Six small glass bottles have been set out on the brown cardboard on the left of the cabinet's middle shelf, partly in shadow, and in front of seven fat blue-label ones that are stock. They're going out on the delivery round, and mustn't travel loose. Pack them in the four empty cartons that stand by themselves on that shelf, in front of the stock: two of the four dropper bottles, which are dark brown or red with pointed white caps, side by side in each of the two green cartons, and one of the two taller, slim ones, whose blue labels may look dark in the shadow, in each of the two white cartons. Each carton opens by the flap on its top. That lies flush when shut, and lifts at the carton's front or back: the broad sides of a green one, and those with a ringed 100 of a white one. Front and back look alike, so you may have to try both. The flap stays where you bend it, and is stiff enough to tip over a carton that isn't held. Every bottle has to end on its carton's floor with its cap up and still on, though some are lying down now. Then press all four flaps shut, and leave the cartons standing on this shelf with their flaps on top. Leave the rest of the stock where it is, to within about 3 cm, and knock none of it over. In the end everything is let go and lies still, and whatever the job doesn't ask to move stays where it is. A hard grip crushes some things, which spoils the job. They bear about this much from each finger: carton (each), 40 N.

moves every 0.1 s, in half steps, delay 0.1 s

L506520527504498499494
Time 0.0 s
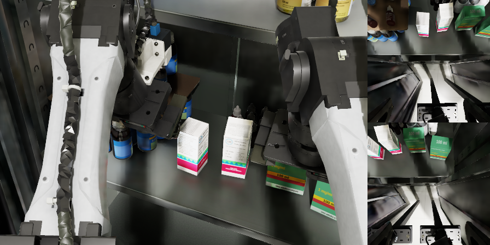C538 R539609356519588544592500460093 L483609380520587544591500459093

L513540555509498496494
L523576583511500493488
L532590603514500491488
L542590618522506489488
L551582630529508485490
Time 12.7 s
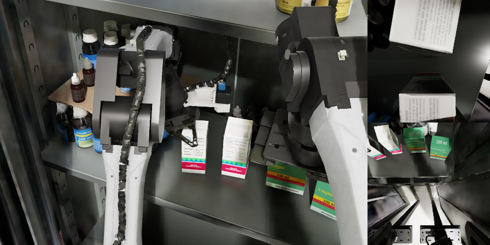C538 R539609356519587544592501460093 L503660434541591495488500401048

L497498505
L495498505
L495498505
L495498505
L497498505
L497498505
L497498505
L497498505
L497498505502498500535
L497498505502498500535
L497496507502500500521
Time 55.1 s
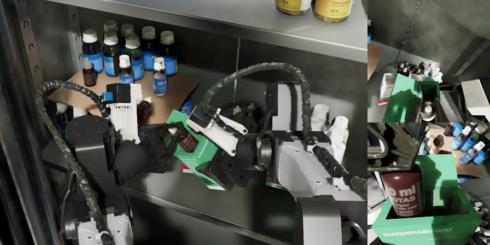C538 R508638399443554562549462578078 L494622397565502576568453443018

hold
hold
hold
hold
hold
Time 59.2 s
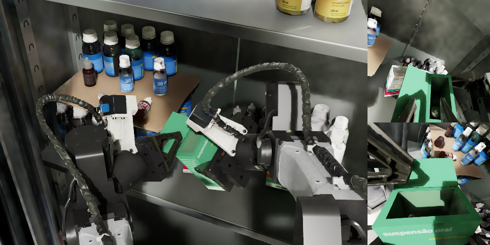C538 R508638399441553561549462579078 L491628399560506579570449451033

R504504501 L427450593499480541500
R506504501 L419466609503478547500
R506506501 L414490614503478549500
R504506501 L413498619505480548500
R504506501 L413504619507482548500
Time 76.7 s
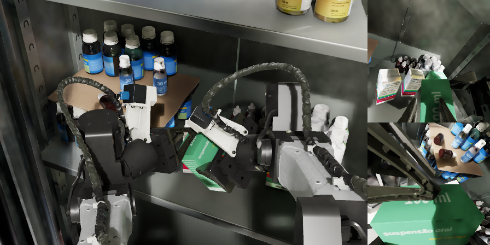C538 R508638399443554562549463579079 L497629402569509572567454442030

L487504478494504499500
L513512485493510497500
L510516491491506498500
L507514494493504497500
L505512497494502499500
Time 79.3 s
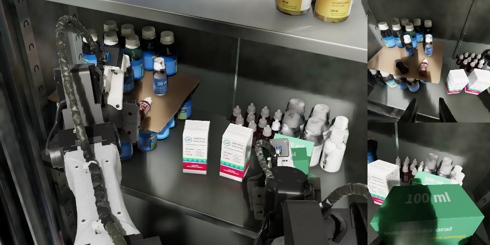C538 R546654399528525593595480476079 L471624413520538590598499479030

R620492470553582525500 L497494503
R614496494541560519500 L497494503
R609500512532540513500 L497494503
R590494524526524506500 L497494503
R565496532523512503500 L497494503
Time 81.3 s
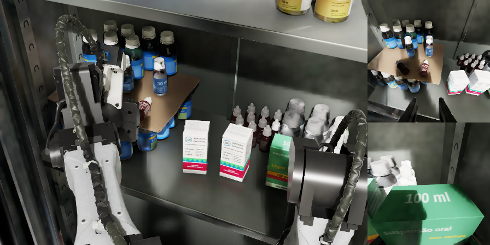C538 R572664402560511579580500440079 L471623413519537591598500479030

R500504498
R500504498
R498504499
R498504499
R500504498
R500504498
hold
R498504499
R498504499
R500504498498500500516
R500504498498500500516
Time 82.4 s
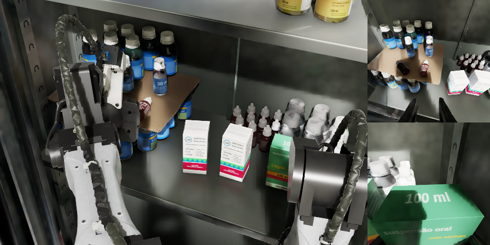C538 R572664402560511579580500439081 L471623413519537591598500479030

R498504499498500500510
R498508499
R498508500
R498508500
R498508500
R498508500
R485500479496502501500
R472492457
R461484447
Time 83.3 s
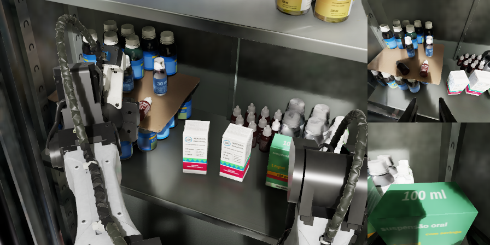C538 R572665400561513578579499438093 L471623413519537591598500479030

R451470456502502501500
R430476491502498501500
R412488518499496502500
R387500543497488503500
R375498556499484502500
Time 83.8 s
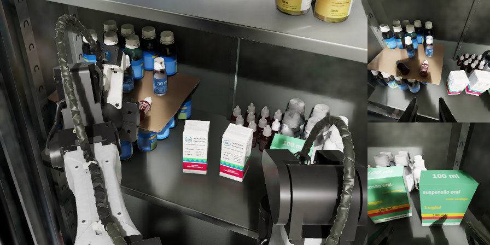C538 R556663396556515581582499443093 L471623413519537591598500479030

R366490562504476501500
R361490565508470500500
R359498565507464496500
R356496568509458496500
R360488578513456495500
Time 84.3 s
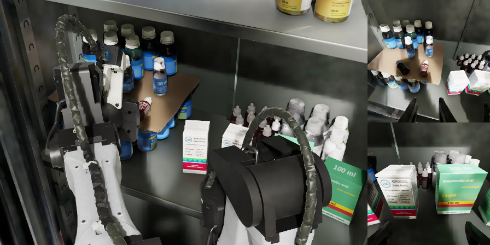C538 R527664409537514592593500463093 L471623413519537591598500479030

R360482588513454495500
R381478581514460497500
R399476571514468499500
R436486542508478498500
R460494522503486497500
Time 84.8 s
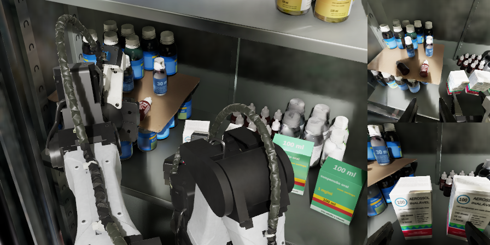C538 R506662424516506599599502484093 L471623413519537591598500479030

R477498507501490496500
R481496505501494496500
R482498504501494498500
R482498504501494498500
R487498505
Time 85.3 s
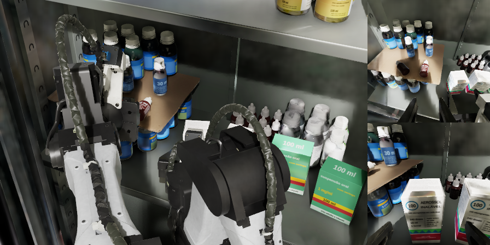C538 R503662425513505599599501487093 L471623413519537591598500479030

R491496504
R495496503
R498496500
hold
hold
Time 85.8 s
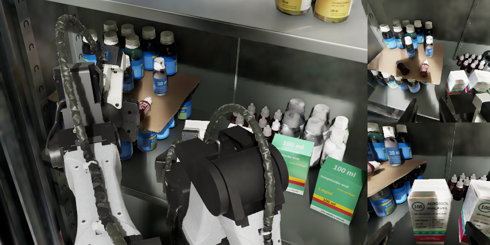C538 R502661426511505599599500489093 L471623413519537591598500479030

hold
R501502506500500500494
R501506512500498500494
R502510526500498500488
R507512537498498499488
R510508545500500500489
R517506547500504500494
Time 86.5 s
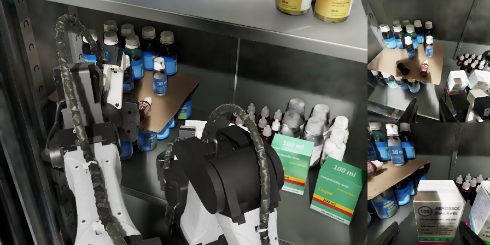C538 R500662430509504600600501491076 L471623413519537591598500479030

R515510531
R510512516
R509512504493502497500
R509510502
R509508502
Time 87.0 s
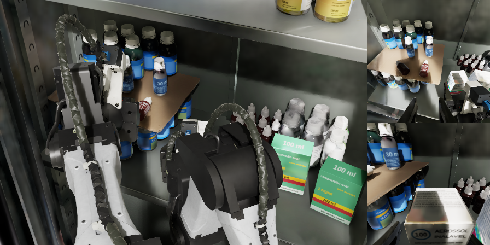C538 R501662434509504599600501490072 L471623413519537591598500479030

R511504504
R509502502
R509498502
R504496501
R500494502
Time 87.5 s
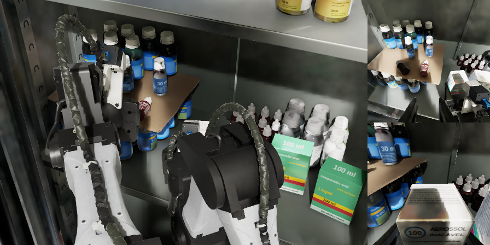C538 R502664434510506599599500490072 L471623413519537591598500479030

R500494500
R500492500
R500492500
R500494500
R500494500
R500494500
R500494500
R500494500
R500494500502500501494 L500500500500500500540
R500494500502500501494 L500500500498500500540
R500494500502500501488 L500500500500500500521
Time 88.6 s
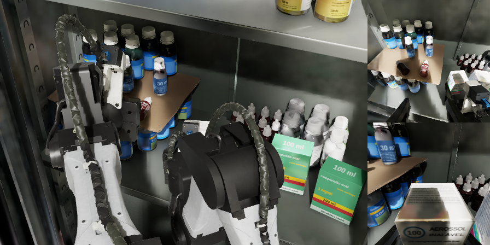C538 R502664434510506599599500490068 L471623413519537591598500479059

R500494500502500501488
R500494500502500501488
R500496500502500500488
R500496500502498500488
R500496500502500500488
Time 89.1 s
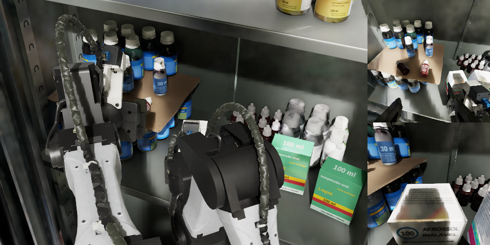C538 R502664434510506599599500490050 L471623413519537591598500479069

R500496500502500500494
R500496500502500500494
R500498500502500500494
R500498500500500500504
R494490493493494497500
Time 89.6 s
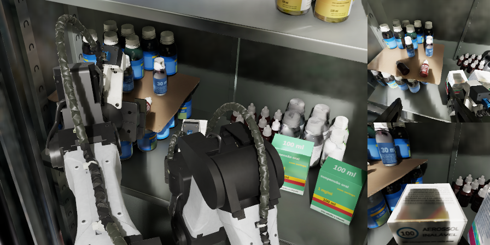C538 R502664434510505599599500490050 L471623413519537591598500479069

R489484486486490493500
R479482472472470484500
R472492459460452476500
R473506447450440469500
R473518438447436465500
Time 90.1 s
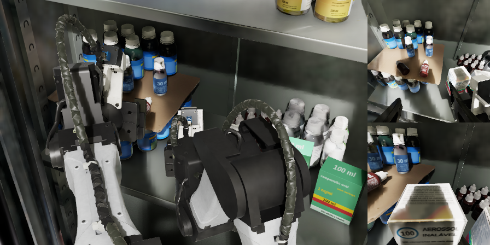C538 R500654431497511599600494503050 L471623413519537591598500479069

R475526428448430463500
R475530418452426462500
R485532407458424460500
R491530397464422461500
R497524390469420464500
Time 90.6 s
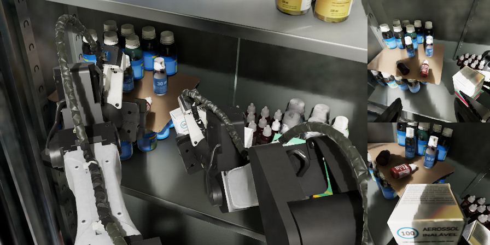C538 R501645421466532589588478542050 L471623413519537591598500479069

R500518385474418467500
R500504385479418470500 L524500488500508482500
R501488387484418475500 L548500477502516463500
R501484405488432482500 L573504461501528442500
R501486424489446488500 L589502451504536429500
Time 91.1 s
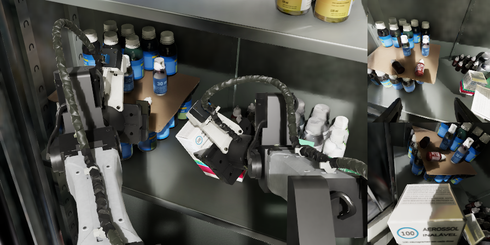C538 R507640406443547567558465574050 L474624411525535590597491477069

R494500448488466494500 L591498448505542425500
R491506469488482501500 L587492449507546424500
R489510480488490503500 L582490448505550431500
R490508484489494505500 L580492445504554436500
R491506486491494506500 L570502449499548451500
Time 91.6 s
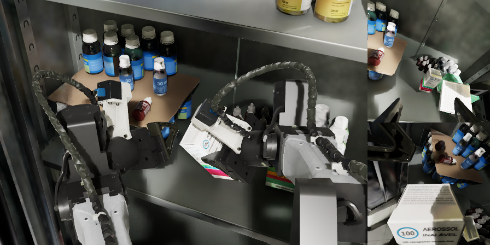C538 R508638401437550559544461581050 L488628401555517582576451458069

R491504488491494506500 L561514453496542466500
R491504488491494506500 L540502468498530482500
R491504488491496506500 L526494480502520491500
R491504490491496504500 L518490488503512497500
R494504493493498504500 L513494493504508499500
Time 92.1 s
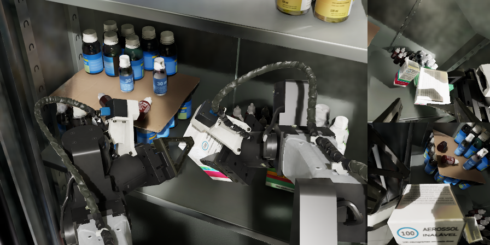C538 R508638400435551557544463582050 L495630395571507571558437448069

R497504497 L511498493502508500500
R498504499 L511498493502508500500
R500506500 L507500496
R500504502 L505502497
R500504502 L502504500
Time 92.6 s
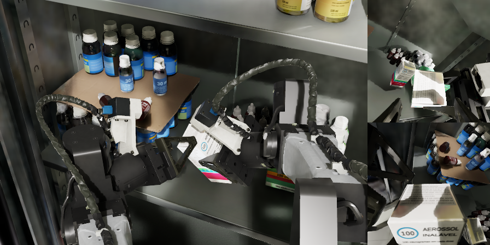C538 R507638399434551555543465583050 L496629394573506568556438445069

hold
hold
hold
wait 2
L510502518507490503500
L518504535513482505500
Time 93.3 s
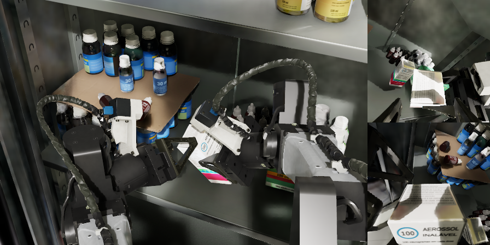C538 R507638399434551555543466584050 L497630394573506568556438445069

L527506539513486503500
L520502541511488502500
L497500540509490502500
L479502536509494502500
L474498522504494501500
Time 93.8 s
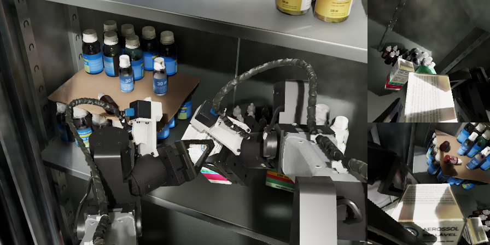C538 R507638399434551555543466584050 L504634399574506567556439444069

L474490512502496501500
R500496500 L469482509500494502500
R500494500 L461472509
R500494502 L454466513500494502500
R500494502 L448462516501496504500
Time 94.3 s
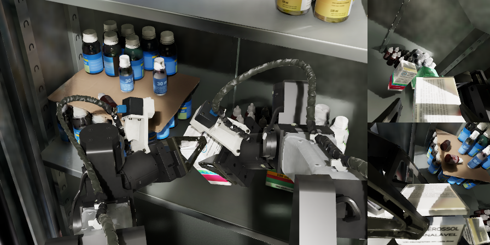C538 R507639399434552554543467584050 L500633400575505566554439443070

R500494500 L442476526503496505500
R500496500 L440488534505496505500
L445514539500496502500
R500494498 L448532543498494500500
R498494499 L466516528
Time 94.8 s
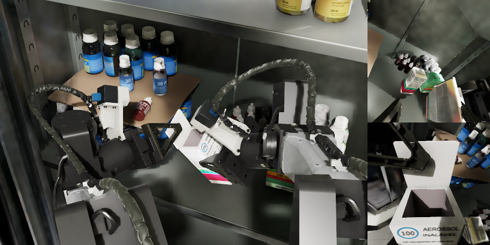C538 R507639400435552555544466583050 L489633406573506568556437446070

R498496499 L481490515510498506500
R498496499 L489474507514498509500
L489476507512498507500
L489478507512498507500
L489478507512498506500
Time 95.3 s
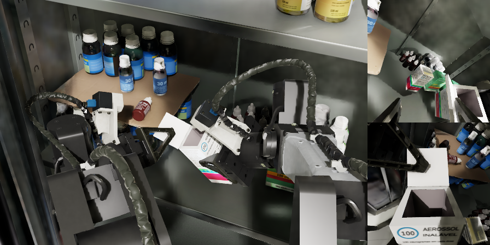C538 R507639400435551555544466583050 L487636408573507568556436448070

L493480506510498506500
L497486503505498503500
L498494500
hold
L498506500
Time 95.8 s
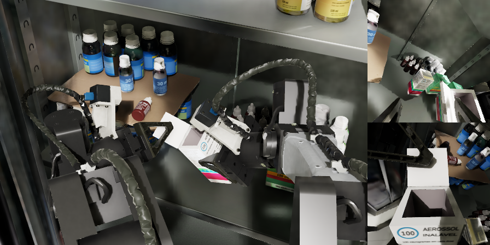C538 R507638399434551555543466583050 L486633409572505569558440444070

L498506500
L498506500
L498504500
L500504500
hold
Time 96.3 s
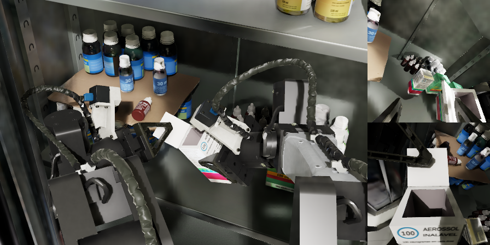C538 R507638399434551555543466583050 L486633409572506569558439445070

hold
hold
L486488483498500499494
L470476466495502497494
L458448489502492500488
L461430517509484504488
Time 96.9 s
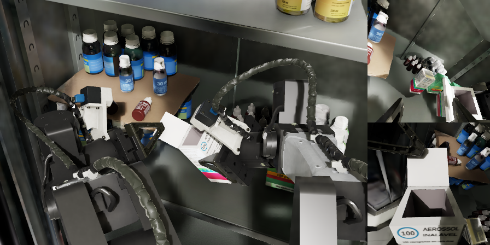C538 R507638399434551555543466583050 L481631407569506572560439448063

L471450554509480514488
L471470579507476523489
L480500616507474539493
L485526641506474552500
L494542653504476563500
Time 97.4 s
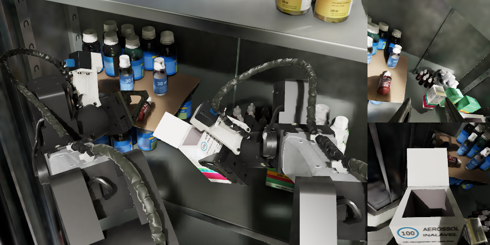C538 R507638399434551555543466583050 L476622420560509580573452451045

L493548656503476567500
L494546653504476571500
L496550651504478571500
L505542628503484557500
L511534608502490545500
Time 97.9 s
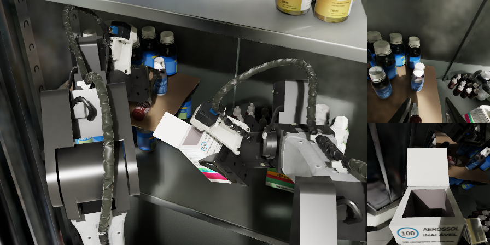C538 R507638399434551555543466583050 L478629451545528585589485458045

L504522563500494529500
L501512533502496516500
L500510508500496508500
L503508505
L503508505
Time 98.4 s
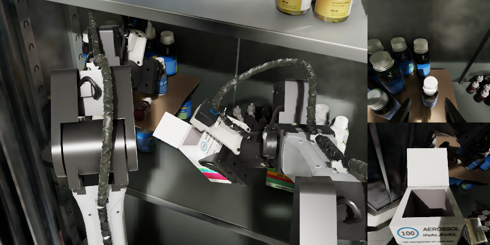C538 R507638399434551555543466583050 L479632461538533586592499460045

L505508505
L507506504
L507506503
L505504503
hold
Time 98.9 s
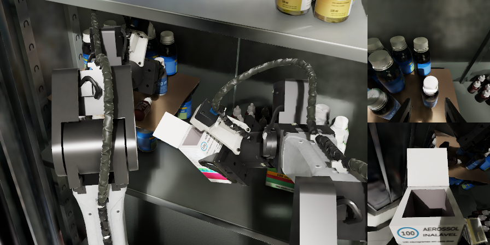C538 R507638399434551555543466583050 L479633461537534586592500461045

hold
hold
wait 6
L506500507502500500494
L511502514500500500494
L517506527
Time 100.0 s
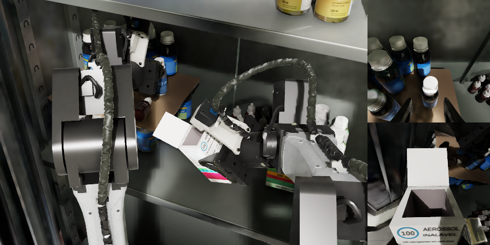C538 R507638399434551555543466583050 L480633462537534586592500461041

L518508535
L514508534
L511508530
L505504519
L500500510
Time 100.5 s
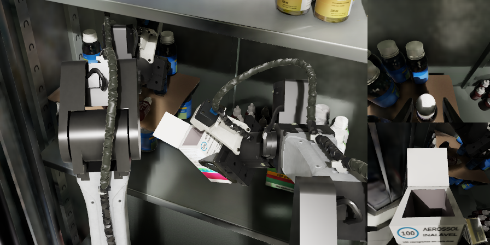C538 R507638399434551555544466583050 L484635468538535586591501459040

hold
hold
hold
L498500500499500496494
L497502503500500498494
L496502501500500498488
